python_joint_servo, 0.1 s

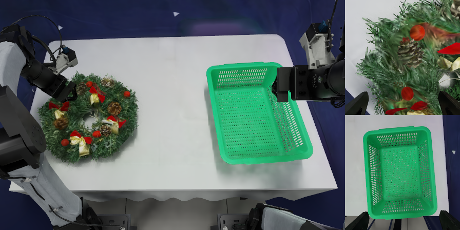R joints -13 78 97 -84 -7 -11, 278 -272 307, 44 2 -90, 0 -100 -2, 92. L joints 21 117 99 -65 10 52, 401 353 107, 17 -12 -98, -53 -85 2, 92. Camera -4 3 747, 44 0 -90, 0 -100 0
right.servo_j([-0.223, 1.358, 1.690, -1.461, -0.115, -0.196])
right.gripper.move(0.092)
left.servo_j([0.370, 2.038, 1.720, -1.133, 0.178, 0.911])
left.gripper.move(0.092)

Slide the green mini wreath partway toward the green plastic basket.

left.servo_j([0.377, 2.034, 1.686, -1.103, 0.178, 0.916])
